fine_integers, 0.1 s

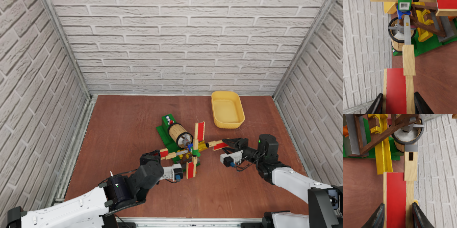R 318 -168 141, 61 70 -37, 46 6 88, 39. L 221 121 213, 86 -25 -45, -47 -1 -88, 40. Camera -131 70 901, 63 0 -77, 0 -100 0
31811,-16837,14123,11985,21097,16216,3929,22095,12093,21324,-14883,17233,-11776,3967

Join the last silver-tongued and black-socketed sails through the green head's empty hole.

31802,-16827,14135,11981,21102,16228,3470,22119,11034,21832,-14852,17608,-11906,3474
